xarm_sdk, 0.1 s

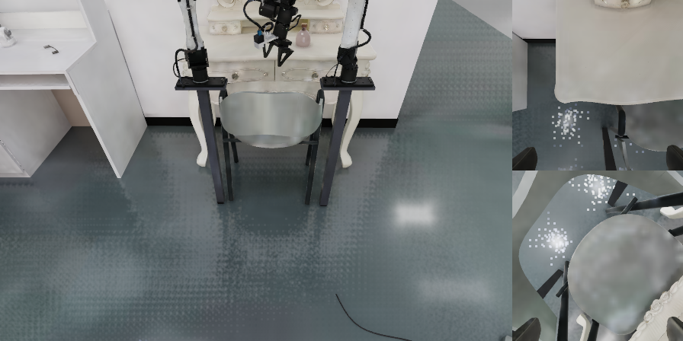R 74 4 82, -14 27 -95, 79 60 5, 94. L 279 348 320, 49 1 -87, 1 -100 0, 94. Camera -1133 -3 597, 72 6 -69, 5 -100 -3
right.set_servo_cartesian([73.7, 3.5, 82.3, 176.9, -17.4, 128.2])
right.set_gripper_position(846)
left.set_servo_cartesian([278.7, 347.9, 320.3, 179.9, -29.3, 0.9])
left.set_gripper_position(850)

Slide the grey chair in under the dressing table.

right.set_servo_cartesian([72.9, 2.2, 82.1, 177.3, -17.2, 128.1])
right.set_gripper_position(848)
left.set_servo_cartesian([278.6, 347.9, 320.5, 179.9, -29.4, 0.9])
